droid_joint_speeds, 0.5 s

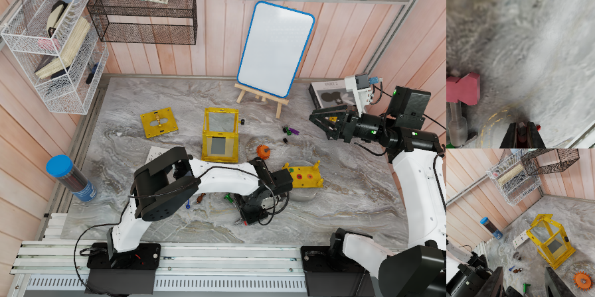R joints -12 61 60 -34 -74 -6, 268 -192 343, 41 90 -17, 76 -44 -49, 38. L joints -70 119 83 -55 3 -3, 123 -54 19, -7 0 -100, -91 -40 6, 11. Camera -151 41 839, 54 -2 -84, 1 -100 2

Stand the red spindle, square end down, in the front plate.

[0.00, 0.00, 0.00, 0.00, 0.00, 0.00, 0.59, 0.00, 0.00, 0.00, 0.00, 0.00, 0.00, 0.92]
